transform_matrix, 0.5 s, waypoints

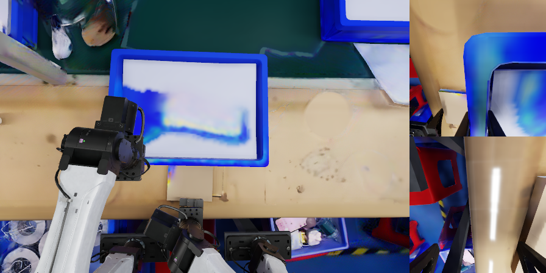R 92 19 24, -5 0 -100, 100 -3 -5, 94. L 273 157 127, -14 -1 -99, 99 -2 -14, 21. Camera 302 4 723, 6 -4 -100, 0 -100 4
right matrix: 0.032 0.998 -0.045 0.092 0.999 -0.032 0.002 0.019 0.001 -0.045 -0.999 0.024; gripper: 0.094
left matrix: 0.018 0.990 -0.136 0.273 1.000 -0.019 -0.005 0.157 -0.008 -0.136 -0.991 0.127; gripper: 0.021

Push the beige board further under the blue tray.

right matrix: 0.003 0.999 -0.045 0.166 1.000 -0.004 -0.028 0.025 -0.028 -0.044 -0.999 0.024; gripper: 0.095
left gripper: 0.000
